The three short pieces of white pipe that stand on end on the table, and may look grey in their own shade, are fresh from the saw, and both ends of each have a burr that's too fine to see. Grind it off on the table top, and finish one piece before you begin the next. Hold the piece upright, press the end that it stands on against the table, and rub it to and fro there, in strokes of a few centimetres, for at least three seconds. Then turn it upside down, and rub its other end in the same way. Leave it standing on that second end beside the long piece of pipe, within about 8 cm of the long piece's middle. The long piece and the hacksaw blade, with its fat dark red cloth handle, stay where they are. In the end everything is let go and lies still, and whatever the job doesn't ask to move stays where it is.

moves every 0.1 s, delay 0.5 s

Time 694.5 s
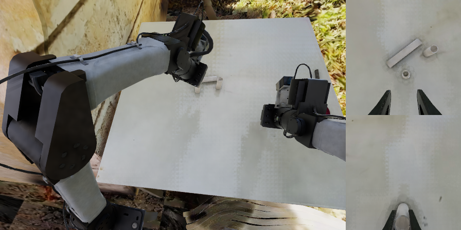C560 R570631323509579561599501485019 L514612351528585545584500446037

R508516488494503498490
R511516487493504497490
R511516487493504498490
R515516487494505498490
R518516487494506498490
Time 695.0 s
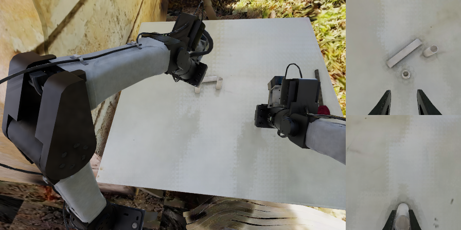C560 R566631323506579561599500490019 L514612351528585545584500446037

R521516486493507498490
R520516485493506498490
R520516485493506498490
R520516485493506498490
R519516485493506498490
R500516489494499502490
R481516492495493506490
R477516493495492506490
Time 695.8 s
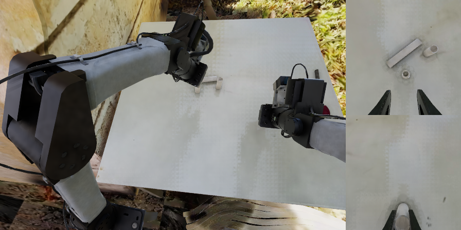C560 R570631323509579560599500485019 L514612351528585545584500446037

R476516492495491506490
R473516493495491506490
R470516493495490506490 L500498499497499493500
R467516493495489506490 L500496499494497485500
R468516492494489506490 L499493497492496480500
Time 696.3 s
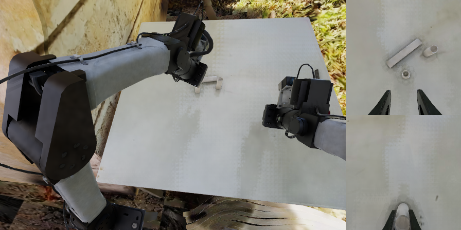C560 R573631323510579560598501482019 L514612351528585545584500446037

R469516492494490506490 L498491493490496477500
R468516491494490506490 L501484490490496475500
R467516492494489506490 L502477489490496474500
R471501491495491511490 L502472489492497475500
R474486491496492517490 L502472489493498476500
R477473494498494521490 L502475488494498479500
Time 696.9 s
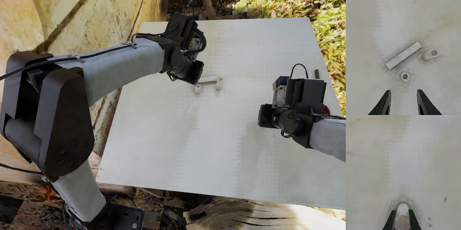C560 R568631323508579561599500487019 L512613353538583541586485451037

R479462504503496524490 L500477487493498478500
R482453514508499526490 L499477487492497476500
R479446521512500528490 L496476487491497474500
R476444523512500529490 L496475486490497474500
R473448522511499530490 L496476485490498474500
